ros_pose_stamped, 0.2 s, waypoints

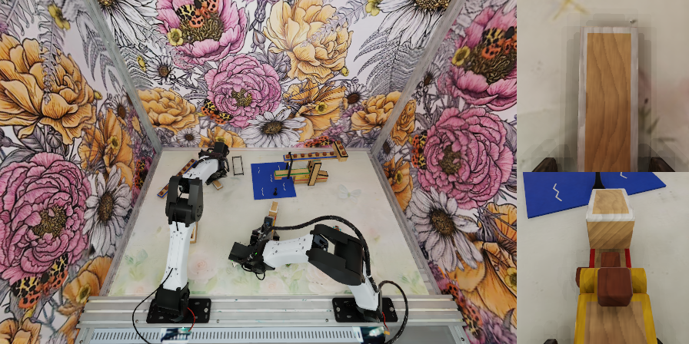R 263 9 28, 85 -20 -49, -24 -97 -1, 55. L 552 269 14, 37 31 -88, 63 -78 -1, 55. Camera -124 54 866, 64 -1 -77, -1 -100 1
right_pose: {position: {x: 0.2633, y: 0.0093, z: 0.0282}, orientation: {x: 0.857, y: -0.107, z: 0.502, w: 0.056}}
right_gripper: {position: 0.0549}
left_pose: {position: {x: 0.5522, y: 0.2686, z: 0.0145}, orientation: {x: -0.914, y: -0.320, z: -0.233, w: 0.089}}
left_gripper: {position: 0.0554}

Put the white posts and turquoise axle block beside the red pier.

right_pose: {position: {x: 0.2646, y: 0.0050, z: 0.0248}, orientation: {x: 0.856, y: -0.107, z: 0.501, w: 0.063}}
right_gripper: {position: 0.0546}
left_pose: {position: {x: 0.5554, y: 0.2685, z: 0.0142}, orientation: {x: -0.916, y: -0.311, z: -0.238, w: 0.087}}
left_gripper: {position: 0.0553}
